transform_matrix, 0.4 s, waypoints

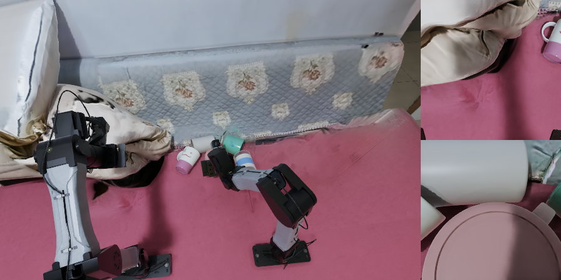R 385 -45 81, 71 19 -67, 19 -98 -8, 92. L 277 288 353, 46 -2 -89, -1 -100 1, 92. Camera -103 -8 952, 57 -3 -82, -9 -100 -3
right matrix: 0.675 0.190 0.713 0.385 0.070 -0.979 0.194 -0.045 0.734 -0.081 -0.674 0.081; gripper: 0.092
left matrix: 0.889 -0.013 0.457 0.277 -0.006 -1.000 -0.019 0.288 0.457 0.014 -0.889 0.353; gripper: 0.092

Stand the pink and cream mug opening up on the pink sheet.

right matrix: 0.663 0.205 0.720 0.402 0.072 -0.975 0.212 -0.042 0.745 -0.089 -0.661 0.084
